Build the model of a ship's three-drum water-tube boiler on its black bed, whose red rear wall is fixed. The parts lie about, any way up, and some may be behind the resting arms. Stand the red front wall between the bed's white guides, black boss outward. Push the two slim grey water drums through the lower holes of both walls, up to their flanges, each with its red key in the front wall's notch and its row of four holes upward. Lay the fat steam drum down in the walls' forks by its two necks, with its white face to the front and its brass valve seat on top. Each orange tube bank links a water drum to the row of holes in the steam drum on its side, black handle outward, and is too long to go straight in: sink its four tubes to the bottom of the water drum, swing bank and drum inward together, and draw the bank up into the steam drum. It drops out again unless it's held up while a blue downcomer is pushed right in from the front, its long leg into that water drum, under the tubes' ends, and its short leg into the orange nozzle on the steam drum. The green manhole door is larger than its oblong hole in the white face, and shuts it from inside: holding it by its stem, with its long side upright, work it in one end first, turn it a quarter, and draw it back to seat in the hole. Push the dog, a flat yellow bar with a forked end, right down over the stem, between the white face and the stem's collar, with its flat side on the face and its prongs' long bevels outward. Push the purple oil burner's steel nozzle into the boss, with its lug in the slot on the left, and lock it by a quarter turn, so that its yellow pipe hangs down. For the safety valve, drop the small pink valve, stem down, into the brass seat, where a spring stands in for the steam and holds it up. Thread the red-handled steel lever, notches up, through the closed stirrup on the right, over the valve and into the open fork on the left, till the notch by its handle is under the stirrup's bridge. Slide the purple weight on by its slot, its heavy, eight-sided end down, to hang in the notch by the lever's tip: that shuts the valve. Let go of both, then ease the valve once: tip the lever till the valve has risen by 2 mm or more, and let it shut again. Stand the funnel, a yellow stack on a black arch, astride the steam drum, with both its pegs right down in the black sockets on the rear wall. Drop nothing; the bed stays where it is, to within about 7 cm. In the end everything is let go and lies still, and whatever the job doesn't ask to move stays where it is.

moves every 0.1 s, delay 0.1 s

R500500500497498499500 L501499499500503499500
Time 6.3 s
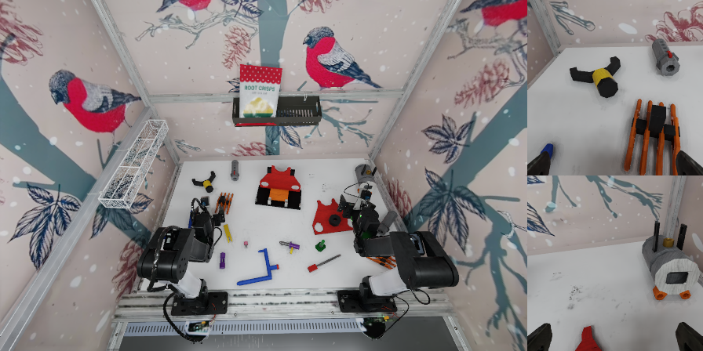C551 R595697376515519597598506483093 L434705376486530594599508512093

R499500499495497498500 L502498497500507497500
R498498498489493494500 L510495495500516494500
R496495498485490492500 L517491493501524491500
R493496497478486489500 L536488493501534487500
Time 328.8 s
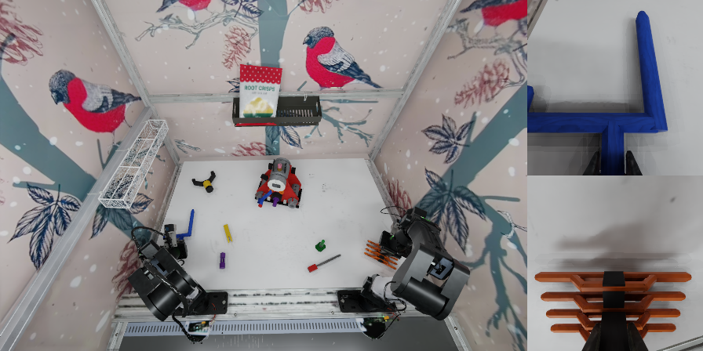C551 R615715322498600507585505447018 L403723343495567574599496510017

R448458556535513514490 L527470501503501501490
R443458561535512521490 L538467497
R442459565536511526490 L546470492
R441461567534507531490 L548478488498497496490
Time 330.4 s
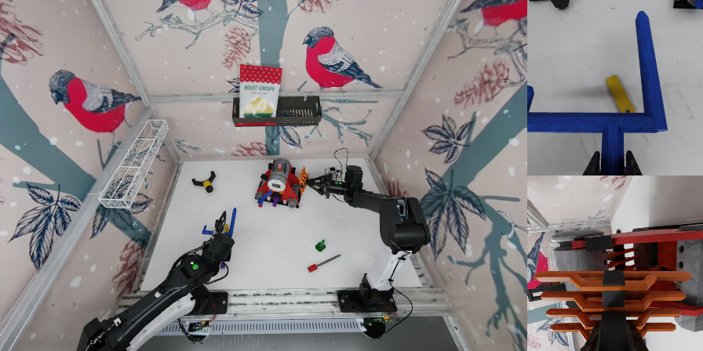C551 R546687394411520542516598486018 L454704334495569573598515492017

R479474509511485509490 L538473505514496518490
R488492502509491506490 L543476504515497520490
R492506500508494504490 L545479503515498520490
R495511500508496503490 L548483503515500521490
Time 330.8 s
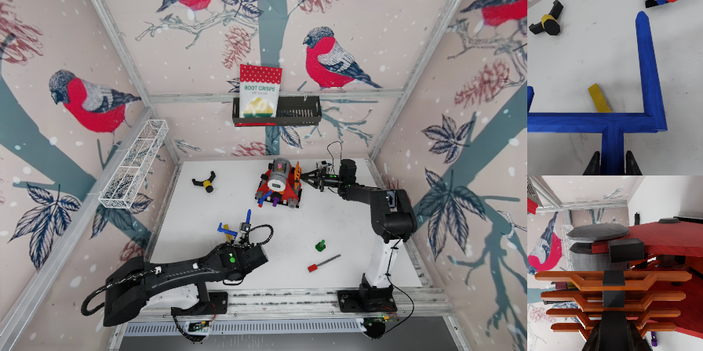C551 R540685398405511531509599491018 L469702332483562576590541487017

R496510499508497502490 L551486502514502522490
R496502498508498502490 L553492500512504524490
R497495498508498501490 L553496499511506526490
R497492498508499501490 L548498499510507526490
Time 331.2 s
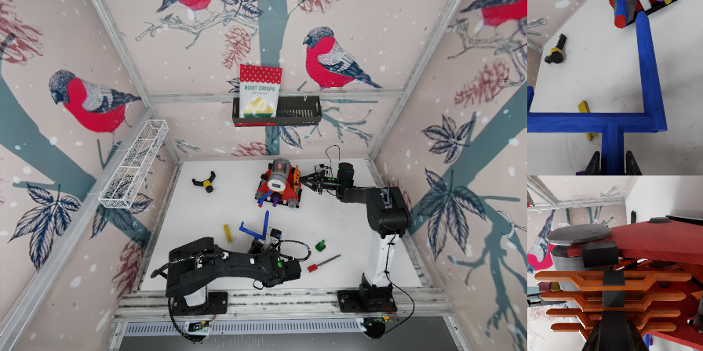C551 R540690398405510529508599491018 L490703330473550582577563486017

R497493498508499501490 L543499500509507525490
R497493498508499501490 L534498501508506523490
R497493499507499501490 L528497502507506520490
R497493499507499501490 L518496504506505516490
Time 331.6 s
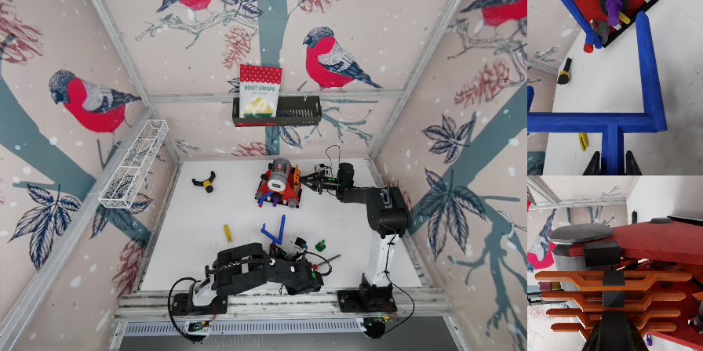C551 R540690398405510529507599492018 L506708328469539587560579486017

R497493499506499501490 L512495506505504513490
R497493499507499501490 L508497516504503509490
R497494498507499501490 L508500525503502507490
R497494498507499501490 L507501526503502505490
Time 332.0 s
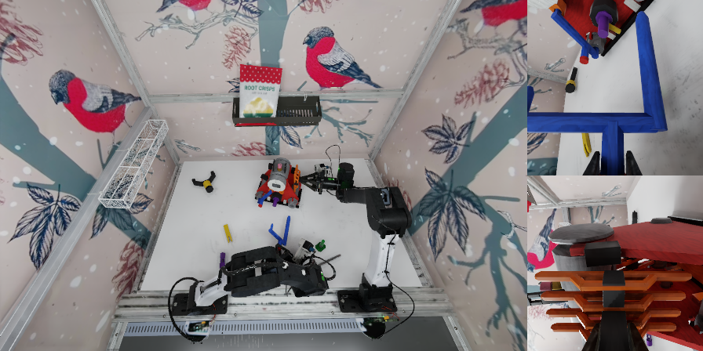C551 R540690398405509529507599492018 L510710328469534589552584486017

R497494498506499501490 L507502526503501504490
R497494498506499501490 L506500517503502503490
R497494498506499501490 L506498511503503503490
R497494498506499501490 L505496508503502502490
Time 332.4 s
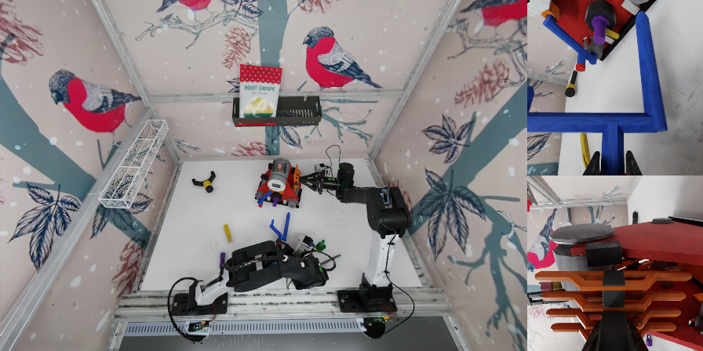C551 R540690398405509529507599492018 L511712334468533588550585486017

R497494498506499501490 L503495507503502502490
R497494498506499501490 L502495507503501502490
R497495499506499501490 L502495506503501502490
R497495499505499500490 L501494506503501503490
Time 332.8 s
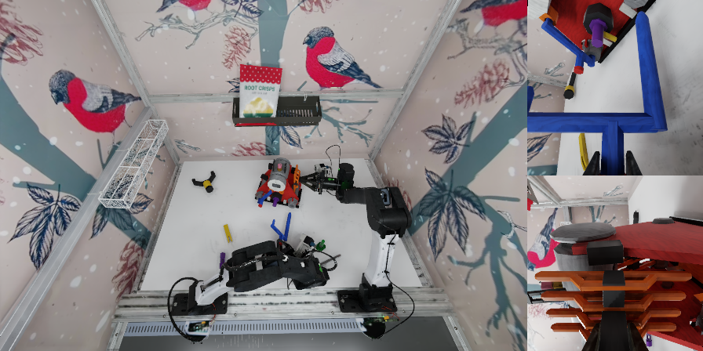C551 R540689398405508529507600494018 L512712334468534589550585486017

R498496500504499500490 L501494506503501503490
R499498500 L501494506503501503490
R500498501 L501494506503501503490
R500498501 L501494506503501503490
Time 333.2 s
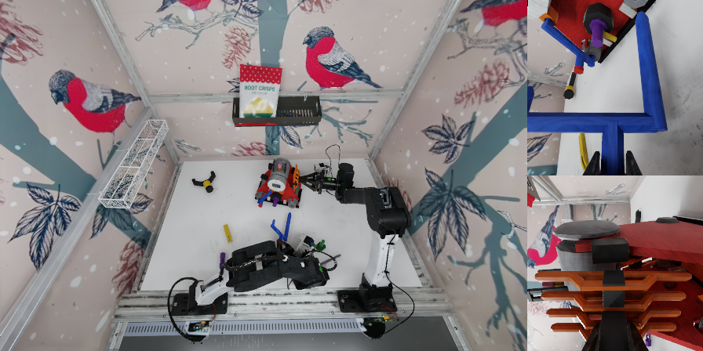C551 R539689398405508529507600495018 L512712334469533589550585486017

R500498501 L500495506502501502490
R500498501 L499496505
R500498501 L499498503
R500498501
